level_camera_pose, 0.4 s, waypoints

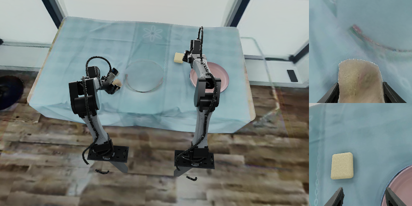R 250 882 780, 10 71 70, 96 13 -27, 61. L -230 971 624, 44 75 50, 74 1 -67, 66. Camera 986, 2 89 46, 100 -2 0
R563720445510571570596513473061 L443743406544575550574501433066

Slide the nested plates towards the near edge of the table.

R573715433498578563591527469056 L443745407543576549575501433055
